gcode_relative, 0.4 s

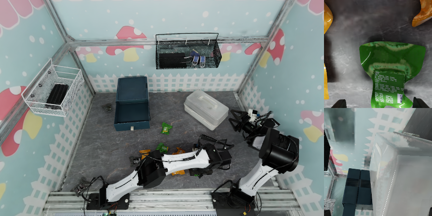R 412 -373 143, 81 58 -9, 4 -21 -98, 90. L 133 -137 48, 12 9 -99, 7 -99 -8, 63. Camera -119 45 883, 63 0 -78, -1 -100 0

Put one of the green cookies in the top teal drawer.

T1 G91 G1 X0.0 Y0.0 Z0.0 A0.0 B0.0 C0.0 S90.1
T2 G91 G1 X1.1 Y0.8 Z-32.2 A-0.1 B-0.2 C-0.3 S62.5
